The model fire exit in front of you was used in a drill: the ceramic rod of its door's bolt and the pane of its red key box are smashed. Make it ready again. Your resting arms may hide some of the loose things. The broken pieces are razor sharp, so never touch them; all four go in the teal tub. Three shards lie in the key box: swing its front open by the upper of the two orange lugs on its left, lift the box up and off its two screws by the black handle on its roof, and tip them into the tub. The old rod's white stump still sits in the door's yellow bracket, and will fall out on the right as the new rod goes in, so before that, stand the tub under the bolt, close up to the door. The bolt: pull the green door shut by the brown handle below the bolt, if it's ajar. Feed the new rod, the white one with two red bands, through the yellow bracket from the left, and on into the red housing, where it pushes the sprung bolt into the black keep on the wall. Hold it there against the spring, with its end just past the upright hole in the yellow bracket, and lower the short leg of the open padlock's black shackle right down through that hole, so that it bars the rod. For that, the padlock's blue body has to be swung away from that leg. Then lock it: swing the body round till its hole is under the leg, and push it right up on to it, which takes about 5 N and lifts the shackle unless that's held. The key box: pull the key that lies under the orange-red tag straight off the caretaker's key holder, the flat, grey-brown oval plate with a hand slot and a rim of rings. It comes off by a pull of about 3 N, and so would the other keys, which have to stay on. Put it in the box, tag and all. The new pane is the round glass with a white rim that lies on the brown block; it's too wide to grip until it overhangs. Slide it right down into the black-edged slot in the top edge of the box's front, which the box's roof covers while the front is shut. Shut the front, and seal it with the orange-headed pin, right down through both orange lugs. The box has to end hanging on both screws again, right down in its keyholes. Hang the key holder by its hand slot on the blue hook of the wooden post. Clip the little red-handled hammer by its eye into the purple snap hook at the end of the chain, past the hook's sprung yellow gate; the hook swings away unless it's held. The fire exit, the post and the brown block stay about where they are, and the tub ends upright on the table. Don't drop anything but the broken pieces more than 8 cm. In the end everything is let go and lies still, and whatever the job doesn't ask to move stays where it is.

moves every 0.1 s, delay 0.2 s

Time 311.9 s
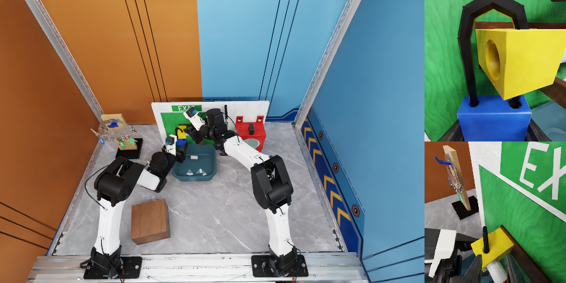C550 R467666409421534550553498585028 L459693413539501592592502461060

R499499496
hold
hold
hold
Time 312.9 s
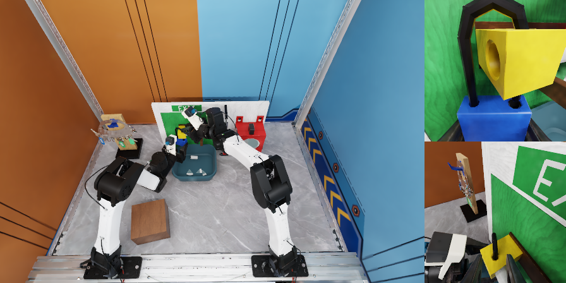C550 R464664409416531545547499588028 L459693413539501592592502461060

R491515503497497498500
R492513503497498498500
R492511504498499498500
R491511503498499498500
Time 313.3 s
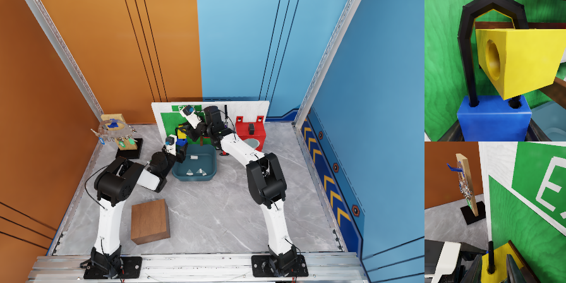C550 R462666411415531543546500589028 L459693413539501592592502461060

R489512502498499497500
R489513502498499497500
R491512502498500497500
R495512501497500497500
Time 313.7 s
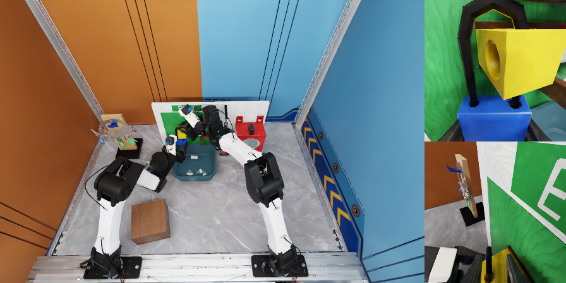C550 R460666412415530543545500589028 L459693413539501592592502461060

R497512501497501497500
R498511502498501497500
R498511501498501497500
R498511501498501497500
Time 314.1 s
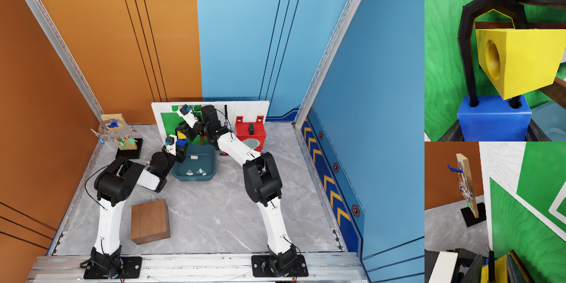C550 R459667412415531542544500590028 L459693413539501592592502461060

R499510501498501498500
R499507501
R500503501
hold
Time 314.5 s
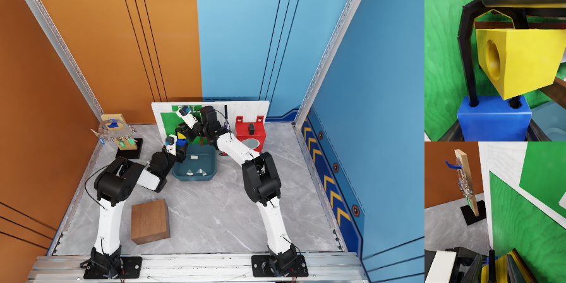C550 R458670412416533542545501589028 L459693413539501592592502461060

R500498501
hold
hold
hold
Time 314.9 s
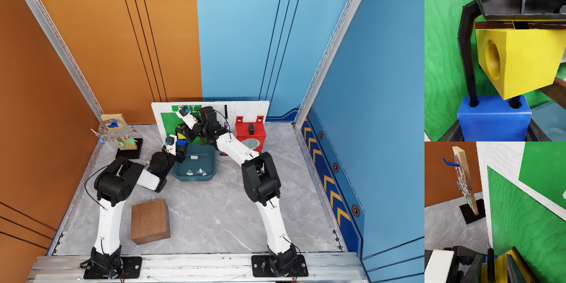C550 R458669412416533542545501589028 L459693413539501592592502461060

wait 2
R500500499500500500495
R500501497500500500495
R499501497500500500495
R500501497500500500495
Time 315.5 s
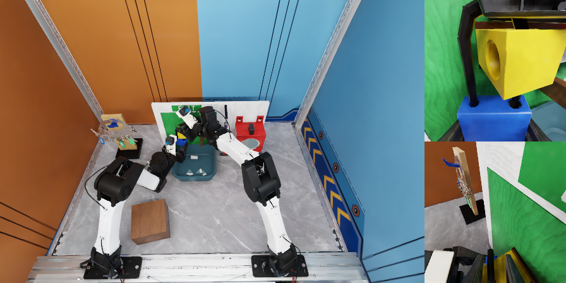C550 R458669412416533542545501589023 L459693413539501592592502461060

R500501498500500500495
R501501498501500500495
R502509498498500499495 L501490500504502499500
R503517497496500497495 L501480500507504497500
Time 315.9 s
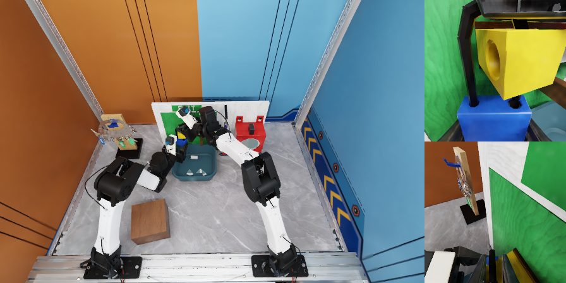C550 R458669412416533542545501589017 L459693413539501592592502461060

R504524496494501496495 L501469499511504496500
R505532495492501495495 L501458499515503494500
R505539494490501494495 L500448499518501493500
R507544494488501493495 L500439498521501492500
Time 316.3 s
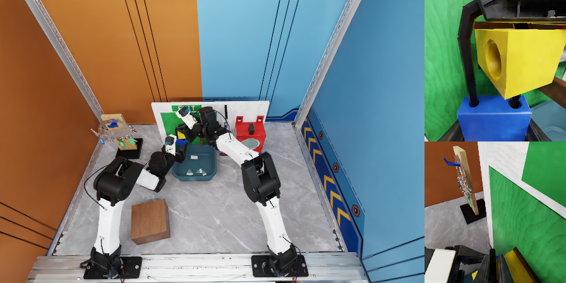C550 R458670412416534542545501589008 L459693413542501591591502458060

R507543494488502493495 L500435498521500491500
R507543494488502493495 L500431498522500491500
R507543494488502493495 L500430498522500491500
R507543494488501493508 L500428498522500491500
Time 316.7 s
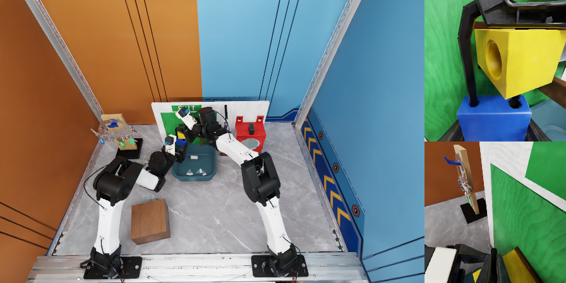C550 R458670412416534542545501589007 L459693413542501591591502458060

R507543494488501493500 L500429498522500491500
R506542494488501493500 L500429497522500491500
R507542494488501493500 L500428497522501491500
R506542494488501493500 L500428497522501491500
R506541494488501493500 L500426497522502492500
R506541494488501493500 L500426497522502492500
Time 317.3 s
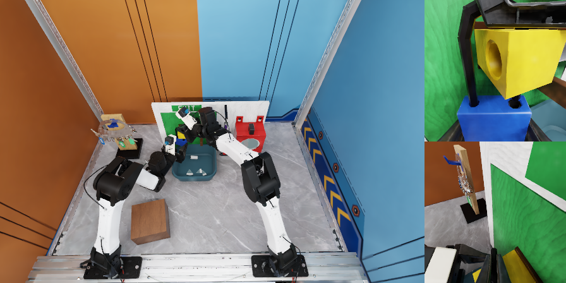C550 R458670412416534542545501589007 L459693413542501591591502458060

R507541494488501493500 L500428497521502492500
R506541494489501493500 L500428497522502492500
R506540494489501493500 L500428497522503492500
R506540494488501493500 L500427496522505492500
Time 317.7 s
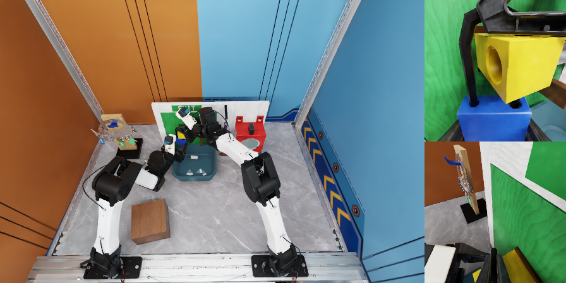C550 R458670412416534542545501590007 L459692412544501590590502456060

R506540494488501493500 L500430496521504492500
R506540494489501493500 L500435497520503493500
R506540494489501493500 L500439498520499492500
R506539494489501493500 L500438498520496492500
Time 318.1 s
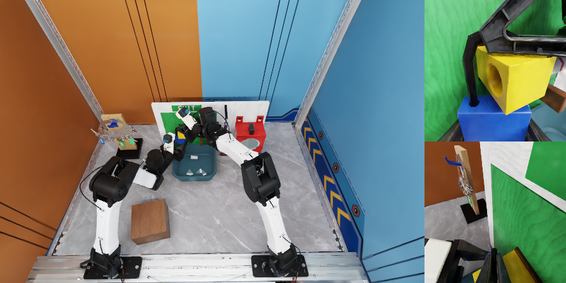C550 R458670412415534542544501590007 L459690412547499588588502453060

R506539494489502493500 L500438499519493491500
R506539494489502493500 L499438499519491491500
R506539494489502493500 L499439499519490491500
R506539494488502493500 L499439500519490491500
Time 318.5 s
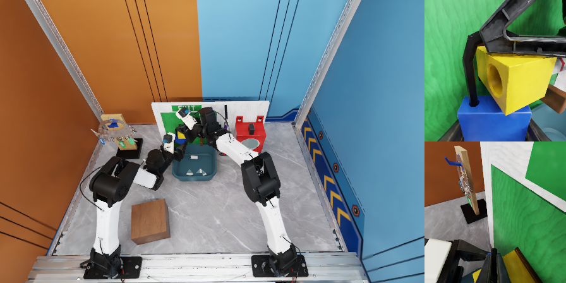C550 R458670412415533542544500590007 L459690412544499590590502456060

R506539494488502493500 L499439499519492491500
R506539494488502493500 L499439499519494491500
R506539494488502493500 L499439498520497492500
R506540494488502492500 L499439498520500492500
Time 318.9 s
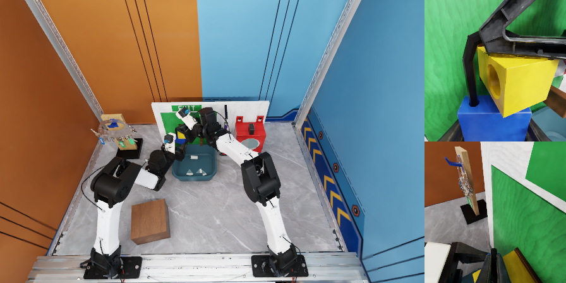C550 R458670412415533542544500590007 L459690413540499592592501460060

R505530496491501494500 L499452498516501494500
R504523497493501495500 L500464499512501496500
R504519497494501496500 L500470499510501497500
R503514498495501497500 L500477499508501498500
R502510498496501498500 L500483499506502498500
R502507498497501498500 L500487499505502499500
R502506498497501498500 L500491499503502499500
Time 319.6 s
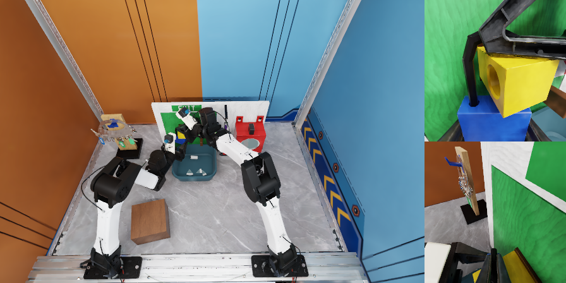C550 R458670412415533542544500590007 L459690413540500592592501460060

R502504499 L500493499
R502502499498501499500 L500496499502502500500
R502500499 L500498500501501500500
R501498499499500499500 L500501500500502501500
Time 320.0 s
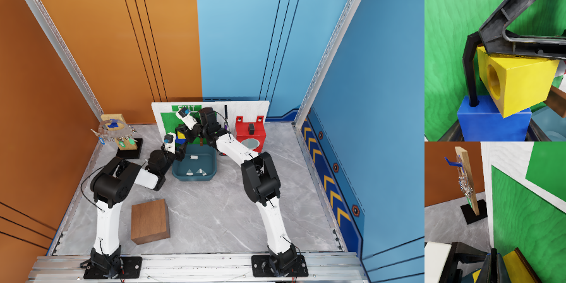C550 R458670412415533542544500590007 L459690413541500591591501459060

R501496499500500500500 L500505500
R501496499 L501505500499502501500
R501496499 L500505500
R501496499 L500505500
R501496499 L500505500
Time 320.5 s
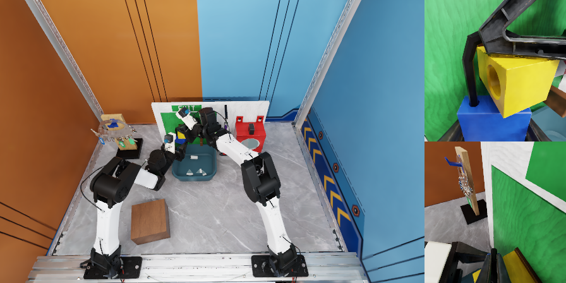C550 R458670412415533542544500590007 L459690413541500591591501459060

R501496499 L500505500
R501496499 L500505500
R501496499 L501505500
R501496499 L501504500
R501496499 L500504500
R501496499 L500504500
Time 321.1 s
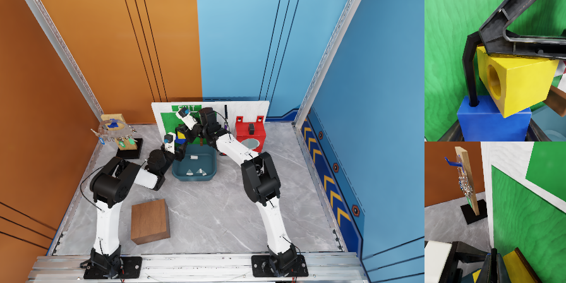C550 R458670412415533542544500590007 L459690413542500591591501458060

R501496499 L500504500
R501496499 L501504500
R501496499 L500504500
R501496500 L500504500
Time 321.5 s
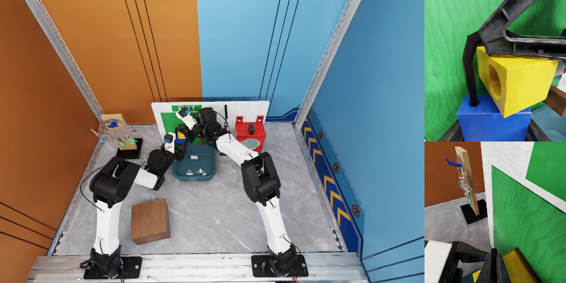C550 R458670412415533542544500590007 L459690413543500591590501457060

R500497500500500500519 L500503500500500500522
R500498500500500500519 L500502500500500500521
R499499499500500500512 L498501501500499500513
R497499498 L492501504500496499500
R507495495 L489502498500496500500
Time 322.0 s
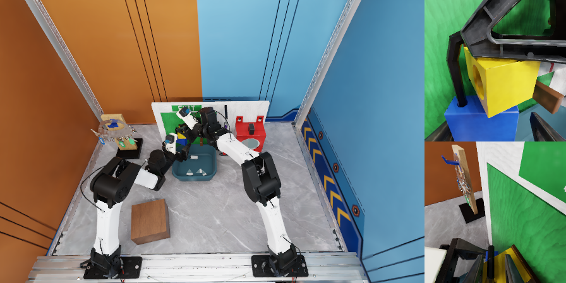C550 R459670412416534543546501589025 L462690411546500589589502454080

R517490491 L486502492500496500500
R522485479501502501500 L483502488500496500500
R522480470502504502500 L482501485499496499500
R517477471504505503500 L484500487499496499500
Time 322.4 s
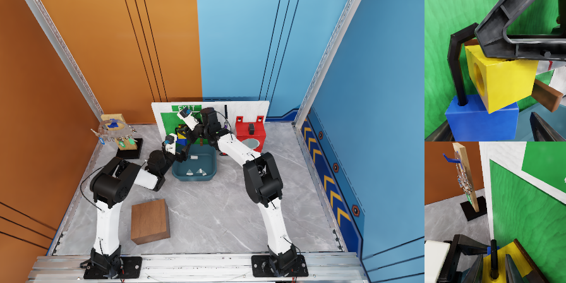C550 R463670407417537542547503588026 L460690409546500589589502454080

R514472473505507504500 L483494486499496499500
R510457479510508507500 L482489486500496499500
R506441480514508509500 L481485486500495499500
R502431487517506511500 L482485490500494498500
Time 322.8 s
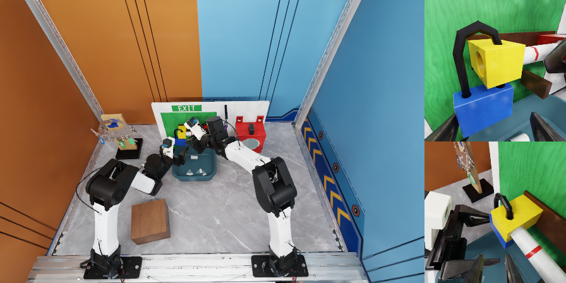C550 R472678395424549543553508584026 L459689403548501588588502452080

R497434498518504512500 L480487492500493499500
R495444506517503511500 L480492494498493499500
R492453509515501511500 L480496495497493500500
R491454509515500511500 L480498496497492500500
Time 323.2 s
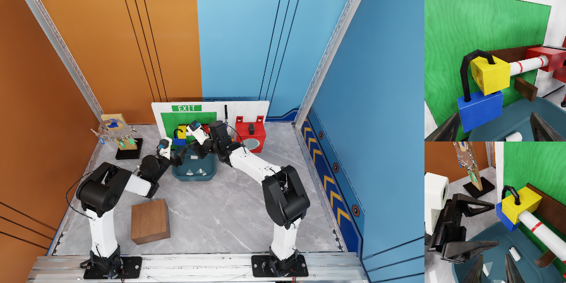C550 R474673391426548548557506582026 L458682400549498587587503451080

R490452509515500511500 L481501497496492500500
R490452509516500511500 L481504498496492500500
R490452509516499511500 L480504499496492500500
R491454509515499510500 L480503499496492500500
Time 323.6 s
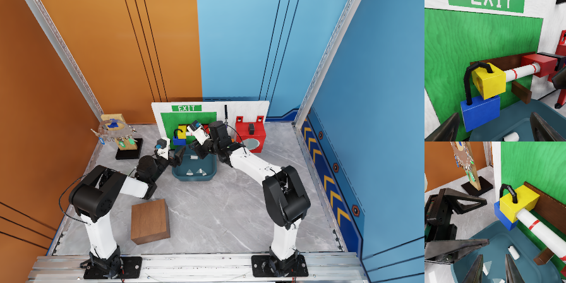C550 R473672391426547549558506581026 L458679397549497587587503451080

R493461508513499509500 L481504500495492500500
R494470508511499507500 L482505502496492500500
R494477507509499506500 L483508503496492500500
R495483505506499504500 L483511504495492500500
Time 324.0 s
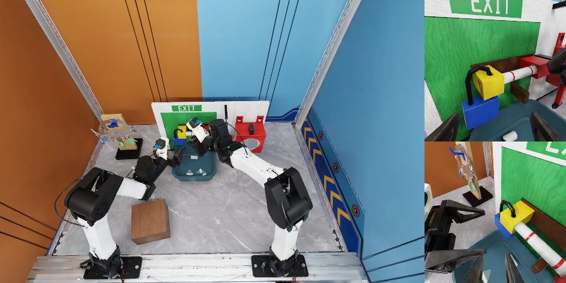C550 R472665392424539552558503582026 L457677396549496587587503451080

R496488503504499503500 L483512504495492500500
R497492502503499502500 L483511504495492500500
R498496501 L484508504496492500500
L486504504498493499500
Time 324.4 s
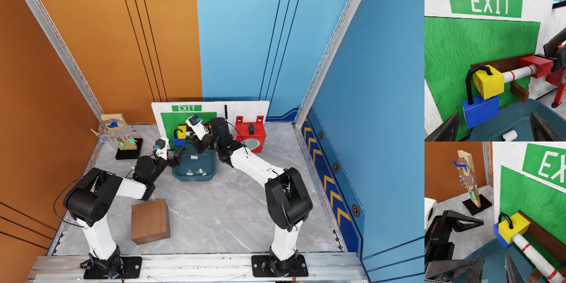C550 R471661393422534553557501582026 L456679396548499588588502452080

L490500504499495499500
R500502500 L494499502
R500503500 L498499501
R501503500
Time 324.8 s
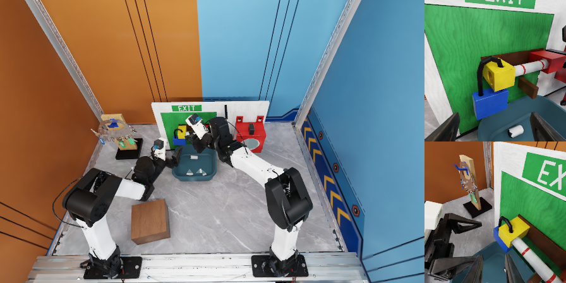C550 R471661393422533553557501582026 L453680397543501590590502457080

R500503500
R501503500
R501503500
R500503500
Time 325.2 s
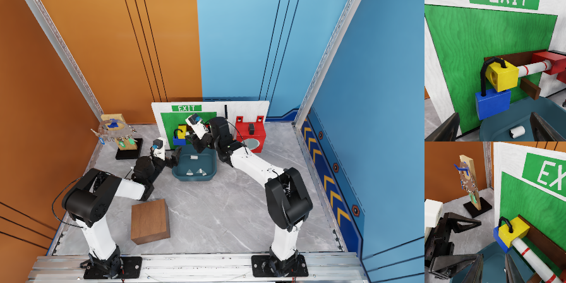C550 R471661393422533553557501582026 L453680397543501590590501457080

R500503500
R500503500
R501503500
R501503500
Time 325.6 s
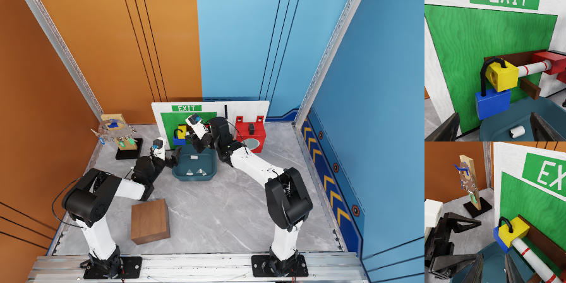C550 R471661393422533553557501582026 L453680397543501590590501457080

R500503500
R500503500
R501503500
R500502500
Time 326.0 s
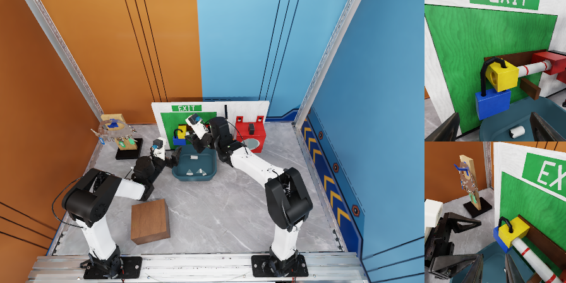C550 R471661393422533553557501582026 L453680397543501590590501457080

R500502500
R500502500
R500502500
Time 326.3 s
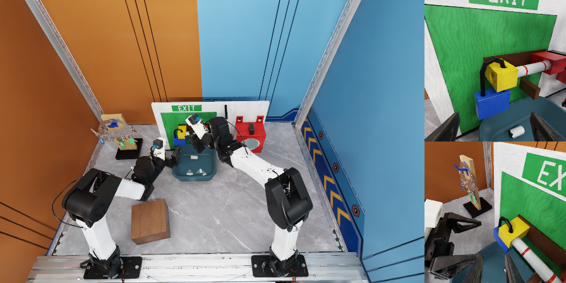C550 R471661393422533553557501582026 L453680397543501590590501457080

done
